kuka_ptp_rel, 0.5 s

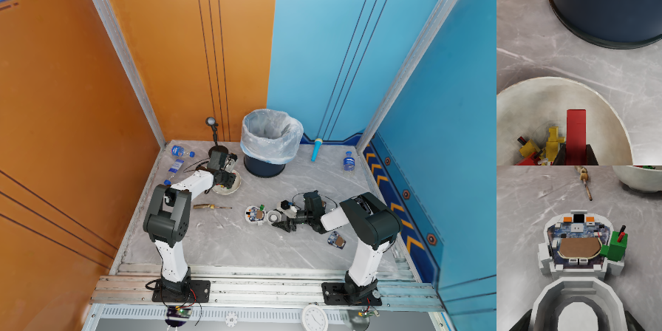R joints 22 110 33 36 -52 -32, 283 -50 20, 14 90 -41, 99 -17 -2, 62. L joints -15 107 72 -19 9 11, 452 157 77, 52 -30 -80, -49 -87 1, 13. Camera -119 75 865, 64 0 -77, 1 -100 1

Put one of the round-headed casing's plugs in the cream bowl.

R: GRIP(20.8)
L: PTP_REL {A1 -0.02, A2 0.16, A3 0.38, A4 -0.32, A5 -0.37, A6 -0.27}
L: GRIP(0.0)
